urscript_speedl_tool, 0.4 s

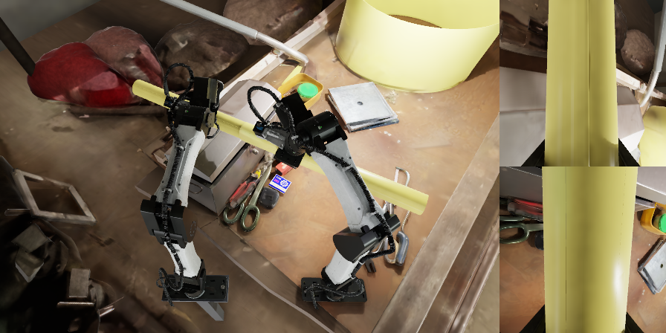R 92 655 499, -10 87 48, 45 -39 81, 54. L -164 656 649, -18 66 73, 37 -64 67, 50. Camera 997, -2 83 56, 100 3 0

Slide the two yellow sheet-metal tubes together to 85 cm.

speedl(in_tool([0.001, 0.001, 0.000, 0.00, 0.00, 0.00]), a=5) # right
rq_move(219) # right
speedl(in_tool([0.000, 0.000, -0.002, -0.01, 0.02, 0.01]), a=5) # left
rq_move(147) # left
